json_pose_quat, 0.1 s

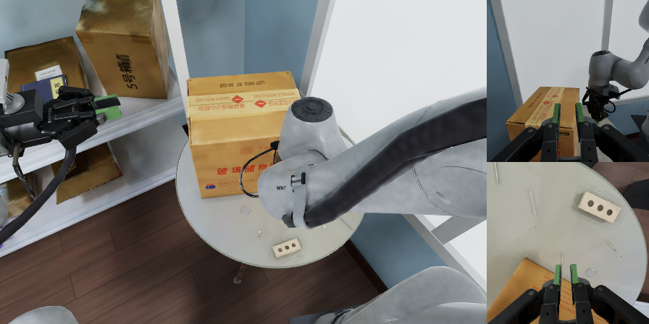R 342 -177 112, 1 0 -100, -58 81 -1, 16. L 432 161 420, 13 -99 0, -99 -13 0, 25. Camera 8 2 838, 54 -11 -84, -18 -98 1
{"right": {"position": [0.342, -0.177, 0.112], "rotation": [0.005, -0.304, 0.953, -0.003], "gripper": 0.016}, "left": {"position": [0.432, 0.161, 0.420], "rotation": [0.465, 0.531, -0.466, 0.533], "gripper": 0.025}}

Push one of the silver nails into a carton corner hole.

{"right": {"position": [0.353, -0.172, 0.102], "rotation": [0.001, -0.282, 0.959, -0.004]}}
